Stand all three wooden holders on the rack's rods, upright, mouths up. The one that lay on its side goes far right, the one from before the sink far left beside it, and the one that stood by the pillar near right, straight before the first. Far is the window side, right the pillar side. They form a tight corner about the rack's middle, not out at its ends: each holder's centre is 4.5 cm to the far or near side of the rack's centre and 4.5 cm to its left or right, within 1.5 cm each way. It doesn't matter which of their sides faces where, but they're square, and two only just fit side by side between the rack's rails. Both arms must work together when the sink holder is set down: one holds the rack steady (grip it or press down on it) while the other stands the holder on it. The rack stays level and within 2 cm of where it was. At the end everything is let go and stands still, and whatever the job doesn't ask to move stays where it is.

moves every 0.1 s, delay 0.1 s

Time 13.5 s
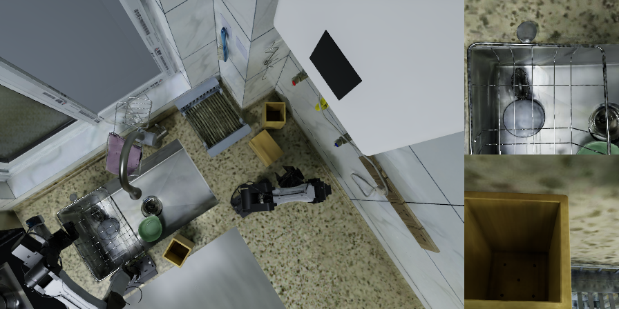C583 R552850275459573554422502437040 L348806216476588540584499554095

R496499500
R499499500
hold
hold
hold
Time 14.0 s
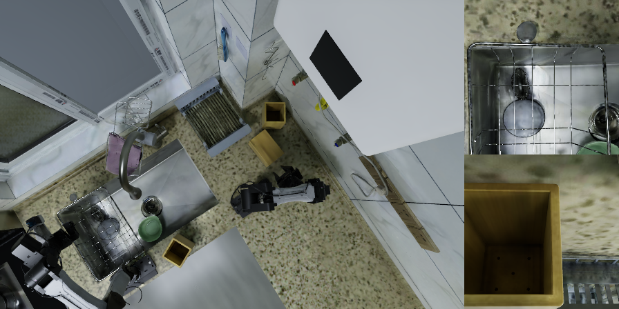C583 R550850275457572554422501438040 L348806216476588540584499554095

R499505501
R497509503
R493520507
R492528511500499497500
R493531513501499496500
R498529513501500494500
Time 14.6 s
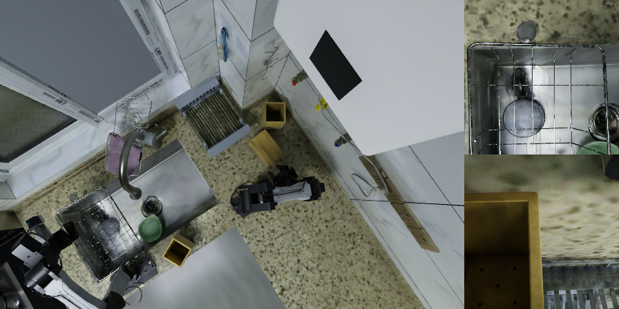C583 R544857277452570553423495436040 L348806216476588540584499554095

R502525512501501493500
R504521511501501493500
R505517510502501494500
R505514509502501494500
R505511508502501495500
